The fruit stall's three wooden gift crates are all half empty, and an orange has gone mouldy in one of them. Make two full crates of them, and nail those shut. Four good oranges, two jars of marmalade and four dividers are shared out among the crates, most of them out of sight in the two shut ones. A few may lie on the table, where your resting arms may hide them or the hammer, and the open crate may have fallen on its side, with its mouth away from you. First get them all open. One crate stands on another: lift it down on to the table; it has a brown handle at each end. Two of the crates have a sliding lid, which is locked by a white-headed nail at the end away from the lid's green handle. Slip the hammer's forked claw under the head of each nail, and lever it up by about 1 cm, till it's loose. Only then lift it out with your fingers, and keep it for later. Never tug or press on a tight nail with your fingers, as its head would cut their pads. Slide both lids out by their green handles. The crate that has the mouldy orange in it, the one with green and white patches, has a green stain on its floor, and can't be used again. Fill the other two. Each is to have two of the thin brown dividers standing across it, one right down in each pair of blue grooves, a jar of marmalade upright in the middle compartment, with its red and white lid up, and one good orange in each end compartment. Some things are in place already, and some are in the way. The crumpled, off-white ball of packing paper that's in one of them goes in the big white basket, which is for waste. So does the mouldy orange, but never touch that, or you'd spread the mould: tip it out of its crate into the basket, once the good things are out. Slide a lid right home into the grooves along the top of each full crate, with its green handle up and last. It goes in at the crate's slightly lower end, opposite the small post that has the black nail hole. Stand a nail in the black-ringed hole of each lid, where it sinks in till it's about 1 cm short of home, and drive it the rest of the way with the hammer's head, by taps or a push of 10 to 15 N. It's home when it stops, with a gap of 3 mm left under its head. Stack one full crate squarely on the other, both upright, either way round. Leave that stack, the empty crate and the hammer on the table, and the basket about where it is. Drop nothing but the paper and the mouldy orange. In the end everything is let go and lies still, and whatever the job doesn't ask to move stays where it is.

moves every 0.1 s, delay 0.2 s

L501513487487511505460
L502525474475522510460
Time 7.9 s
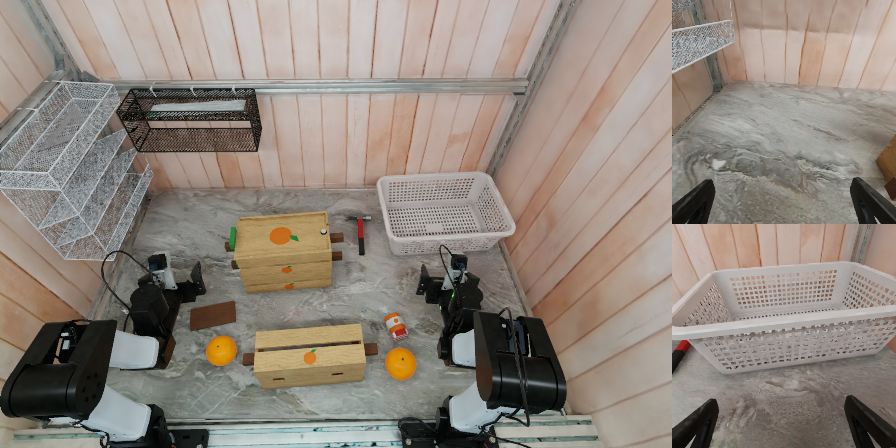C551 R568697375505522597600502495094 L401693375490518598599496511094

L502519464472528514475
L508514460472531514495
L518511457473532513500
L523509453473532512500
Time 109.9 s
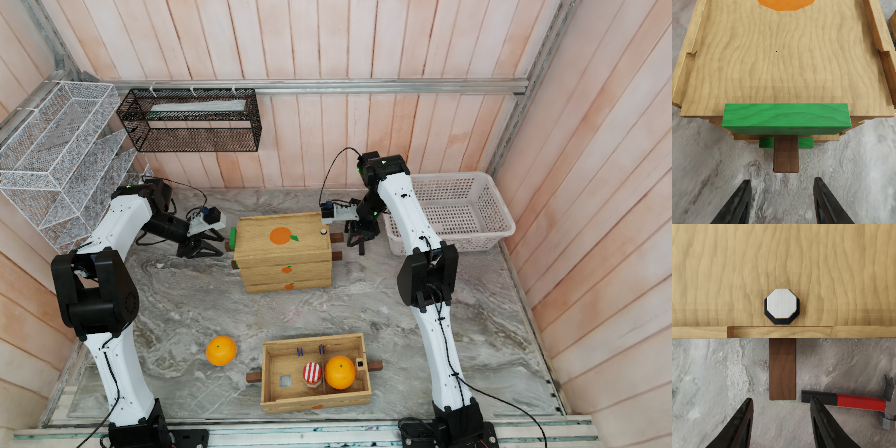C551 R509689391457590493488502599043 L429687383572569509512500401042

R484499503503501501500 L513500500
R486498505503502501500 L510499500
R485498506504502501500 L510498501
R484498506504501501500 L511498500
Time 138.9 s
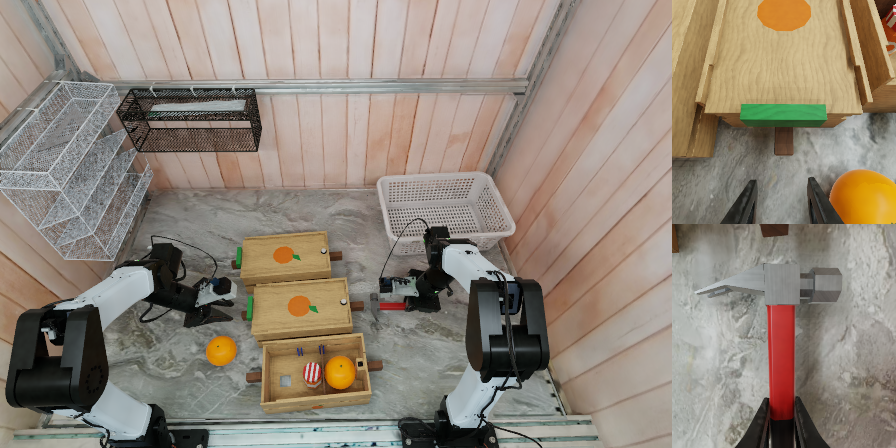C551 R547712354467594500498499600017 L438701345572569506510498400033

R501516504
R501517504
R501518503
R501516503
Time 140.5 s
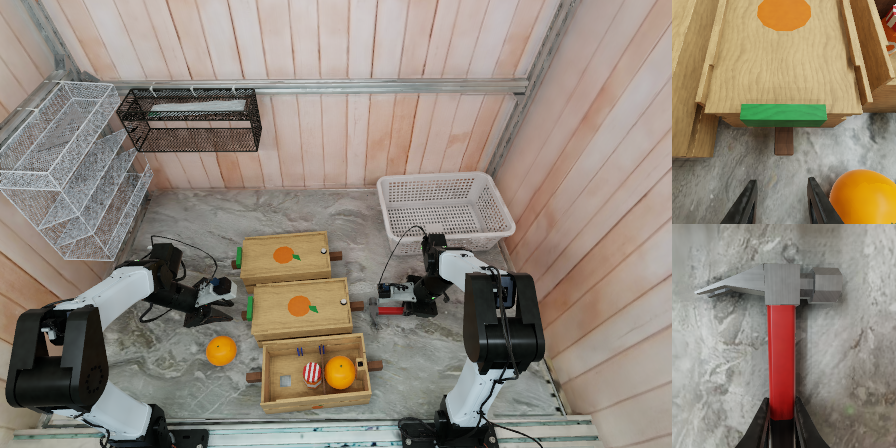C551 R546719355467594501498499600017 L438701345572569506510498400033

R501502500
R502501500
R502501500
R502501499
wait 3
R502501500499500499525
R501501500499500499525
R501500500499500499521
hold
hold
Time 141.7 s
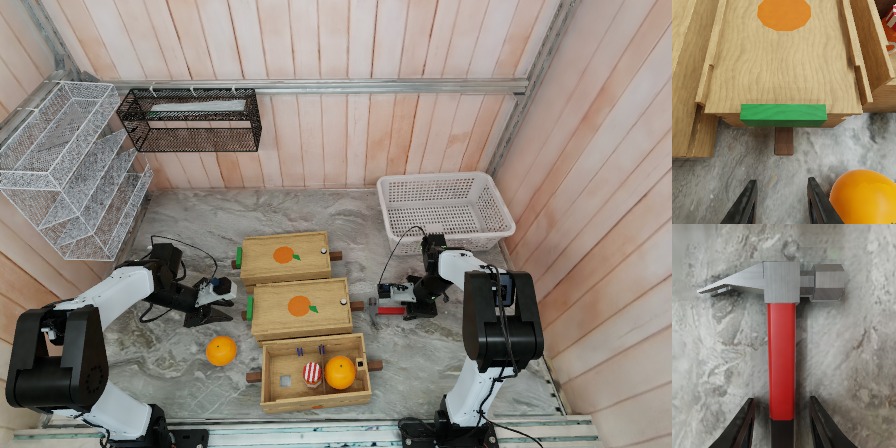C551 R547719354467594500498500600041 L438701345572569506510498400033

hold
hold
R505484500
R509469499
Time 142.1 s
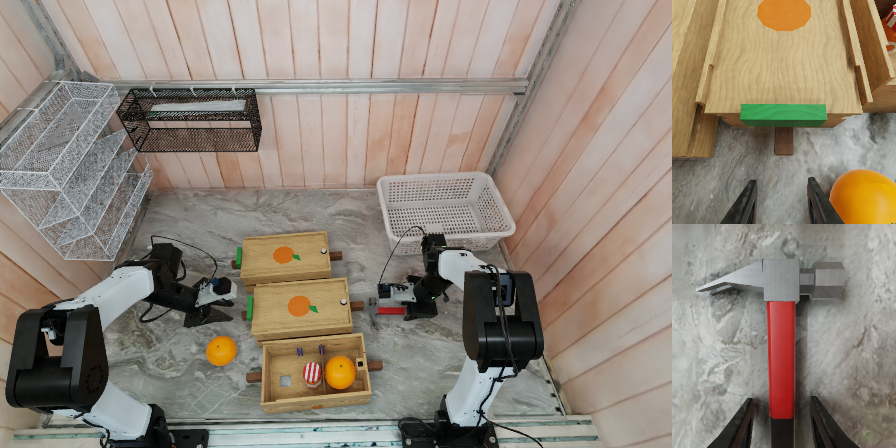C551 R547719355468595500498500600041 L438701345572569506510498400033

R509468499
R507472497
R502482494
R500488495
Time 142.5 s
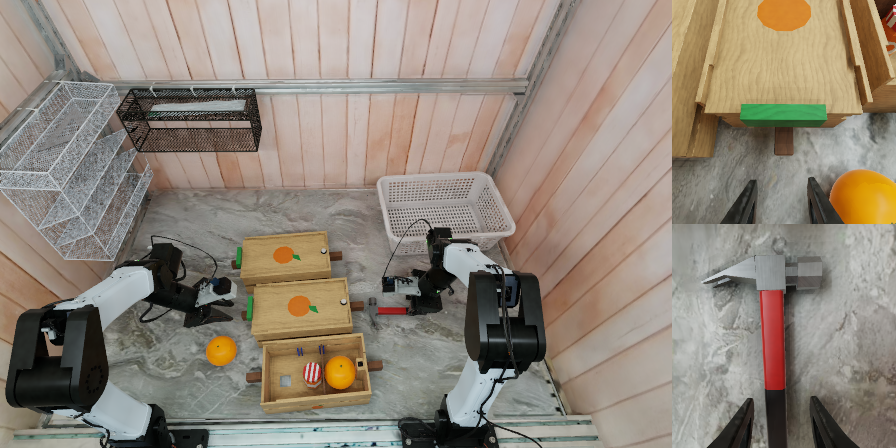C551 R550713356468595499500501600041 L438701345572569506510498400033

R500490497495519501500
R500490500489541500500
R500490501484559500500
R500490502481568500500
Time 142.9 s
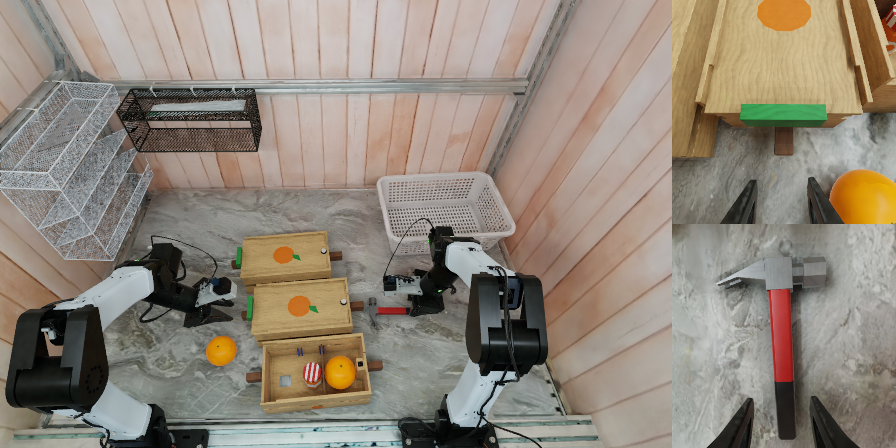C551 R550713354468595497513508599041 L438701345572569506510498400033

R500490502480573500500
R499490502479575500500
R499490503479577500500
R499490503479577500500
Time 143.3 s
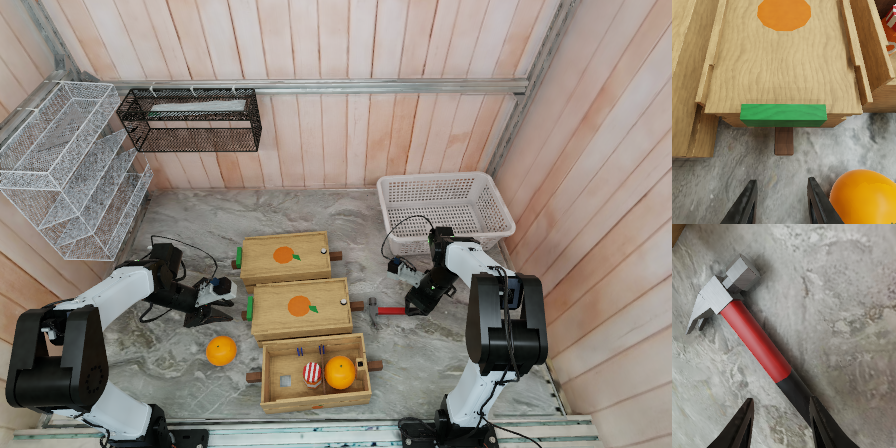C551 R549712353469595497571525566041 L438701345572569506510498400033

R499490504479578500500
R500490504479578500500
R500490504479578500500
R499490504480578500500
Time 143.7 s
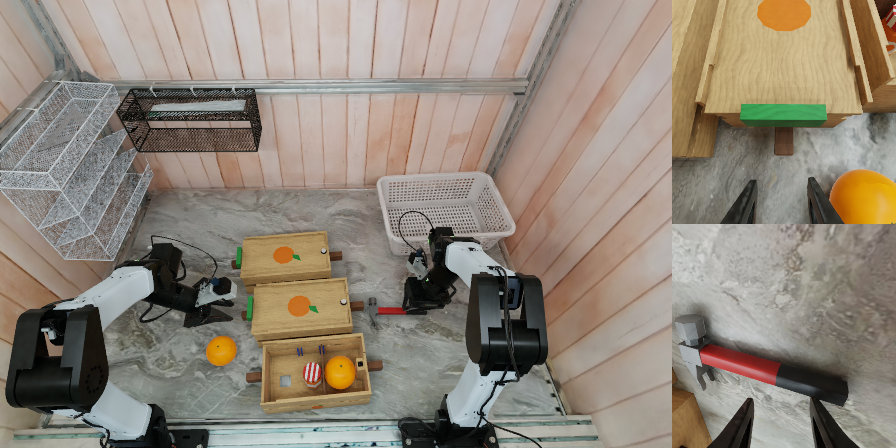C551 R549712353471596497596529493041 L438701345572569506510498400033

R499490505480578500500
R499490505480577500500
R499491504480577500500
R499490505480577500500
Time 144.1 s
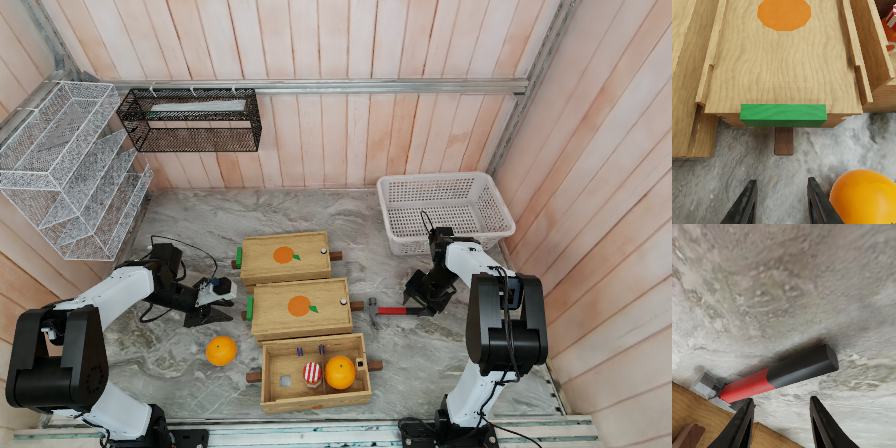C551 R548712354472596496564515425041 L438701345572569506510498400033

R499490505487556500500
R499491505494535500500
R499490505499518501500
R499490505502509501500
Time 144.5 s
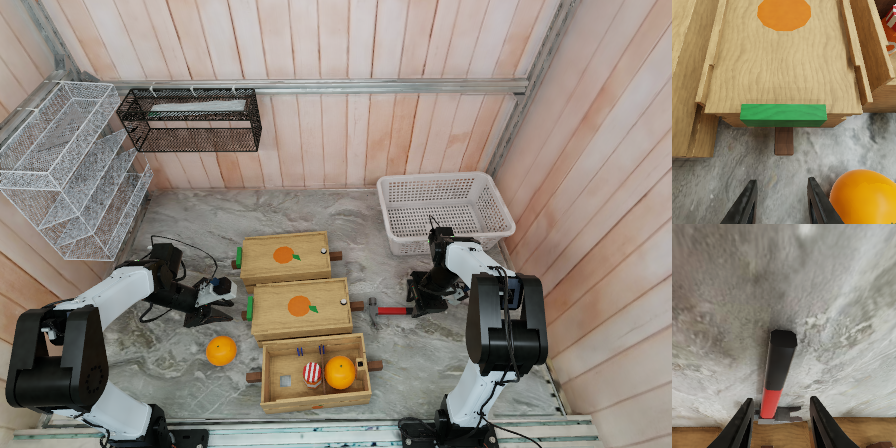C551 R548712354472596494510497401041 L438701345572569506510498400033

R499491505503504501500
R499490505504502501500
R499491504504501501500
R500493504504500501500
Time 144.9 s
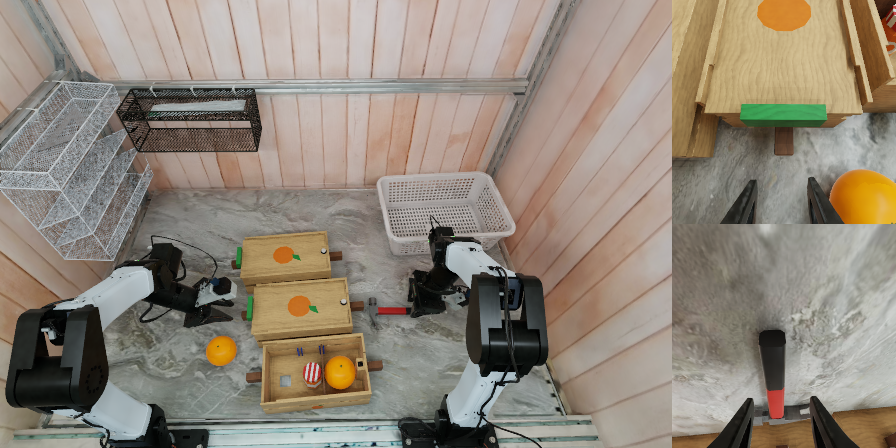C551 R548711355472596495503496400041 L438701345572569506510498400033

R500497503
hold
hold
hold
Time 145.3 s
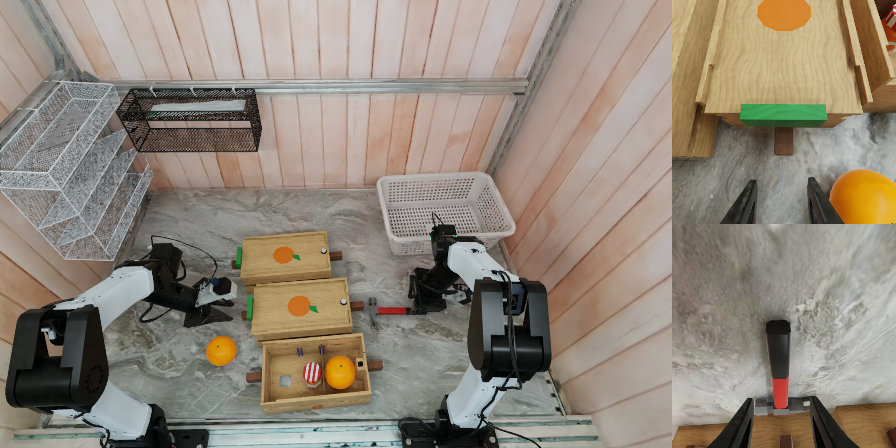C551 R548709356471596499502499400041 L438701345572569506510498400033

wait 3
R495504501
R490507503
R487512502
R485516501
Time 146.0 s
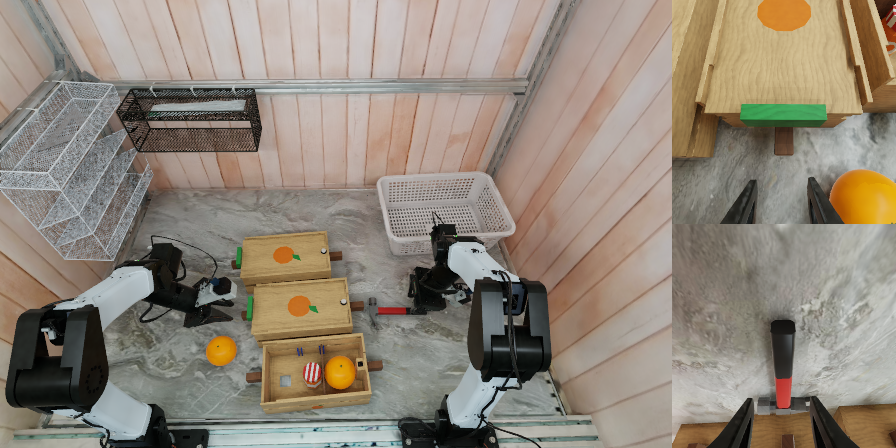C551 R548709357471596500502501400041 L438701345572569506510498400033

R489517498
R493520495496501500500
R496521494496501500500
R497521494496501500500
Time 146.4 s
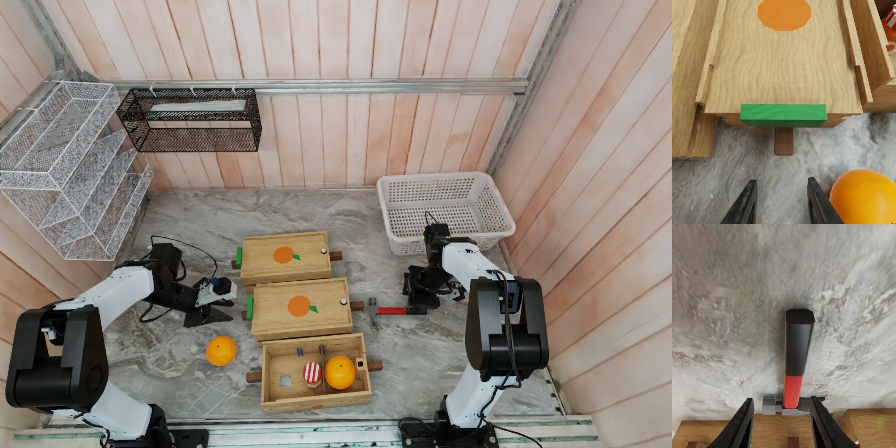C551 R545711358471596502503503400041 L438701345572569506510498400033

R497520494496501500500
R497519494496501500500
R497518493496500500500
R497518492495500500500
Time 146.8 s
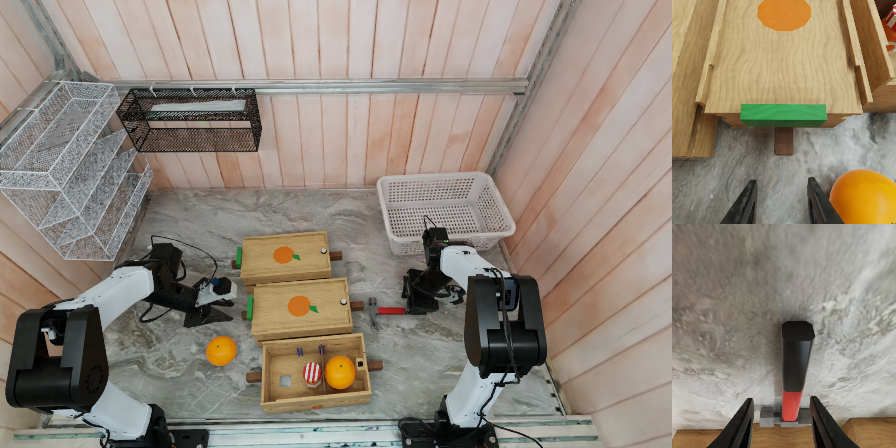C551 R545714358471596502502503400042 L438701345572569506510498400033

R497516492495500500500
R497513492496500500500
R497511492496500500500
R497510491496500500500
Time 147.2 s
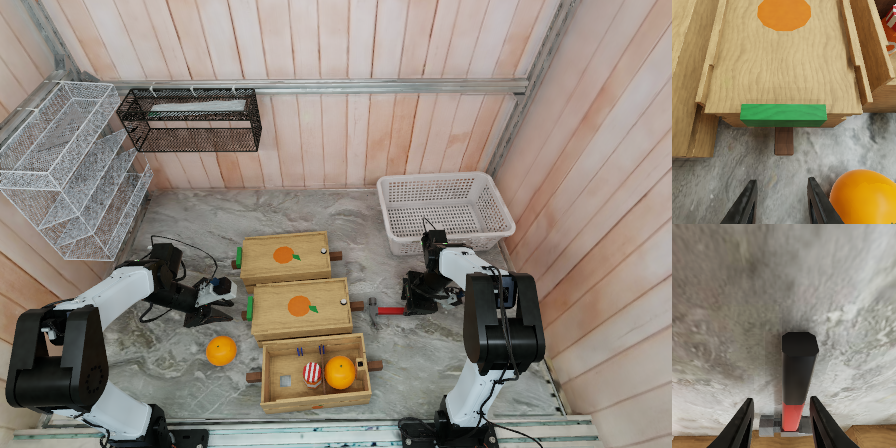C551 R545716358471596502502502400042 L438701345572569506510498400033

R497509492496500500500
R497509492495500500500
R497508493496500499500
R498506495497501500500
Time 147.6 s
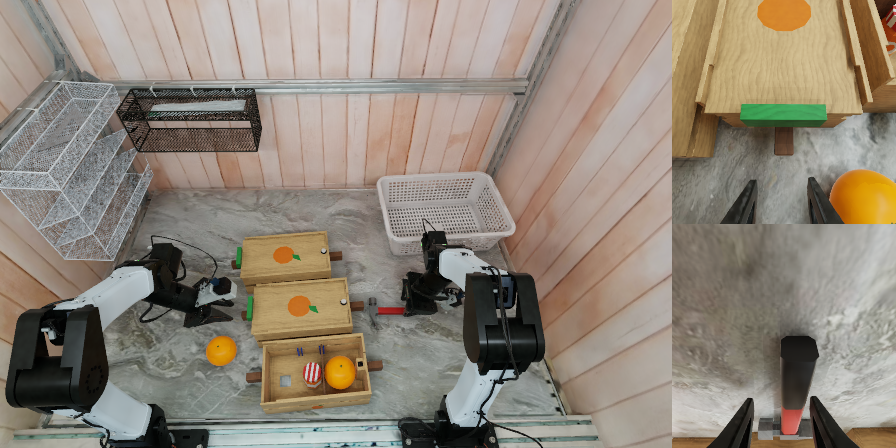C551 R545717357471596501503502400042 L438701345572569506510498400033

R499503497
hold
hold
hold
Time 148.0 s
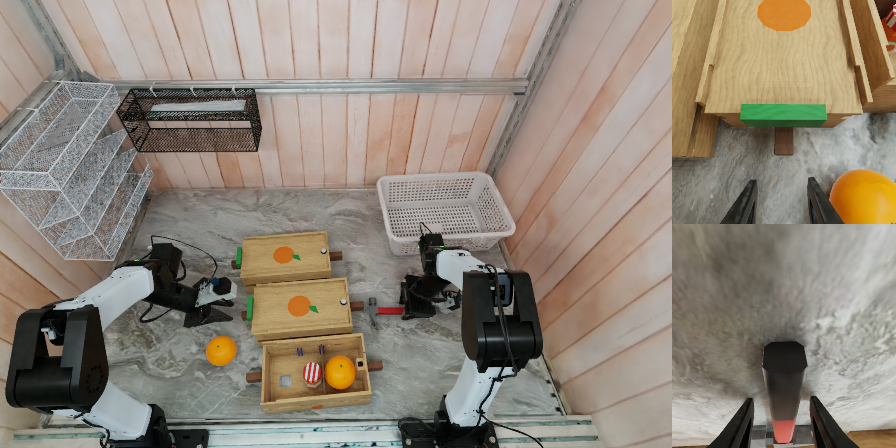C551 R544719356471596499502499400042 L438701345572569506510498400033

R501500500500500500460
R501500500500500500460
R501500500500500499481
R501500500500500499484
